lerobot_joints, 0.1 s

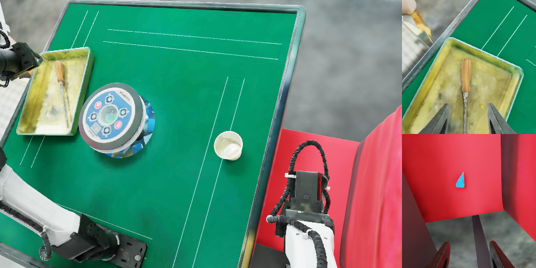R joints 10 92 25 -18 4 18, 197 -207 214, 8 -5 -100, -14 -99 4, 45. L joints 44 121 106 -41 4 5, 400 596 416, 45 34 -83, 61 -79 1, 45. Camera 173 -168 956, 22 34 -91, 29 -92 -27
{"right_j1.pos": 9.7, "right_j2.pos": 92.2, "right_j3.pos": 24.8, "right_j4.pos": -18.3, "right_j5.pos": 3.7, "right_j6.pos": 17.6, "right_grip.pos": 48, "left_j1.pos": 43.8, "left_j2.pos": 120.7, "left_j3.pos": 105.8, "left_j4.pos": -41.0, "left_j5.pos": 3.9, "left_j6.pos": 5.0, "left_grip.pos": 48}

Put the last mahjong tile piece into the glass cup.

{"right_j1.pos": 11.7, "right_j2.pos": 115.7, "right_j3.pos": 20.6, "right_j4.pos": 18.3, "right_j5.pos": 4.5, "right_j6.pos": 18.6, "right_grip.pos": 49, "left_j1.pos": 43.8, "left_j2.pos": 120.7, "left_j3.pos": 105.8, "left_j4.pos": -41.0, "left_j5.pos": 3.9, "left_j6.pos": 5.0, "left_grip.pos": 48}
